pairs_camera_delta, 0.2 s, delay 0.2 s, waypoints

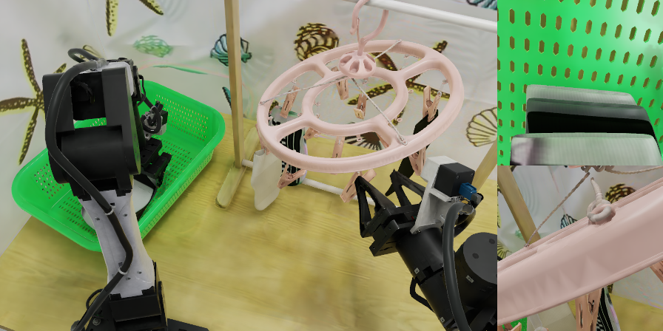R 177 23 627, -33 -75 57, 91 -10 41, 56. L -223 18 936, -1 65 76, 92 30 -24, 91. Camera 780, 1 -63 -77

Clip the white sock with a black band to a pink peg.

R: position x=-12 y=-3 z=+16 rotation rx=-1.5 ry=-1.0 rz=-2.4 grip=+1 | L: position x=+2 y=+1 z=+2 rotation rx=+0.1 ry=-0.3 rz=-0.5 grip=+1
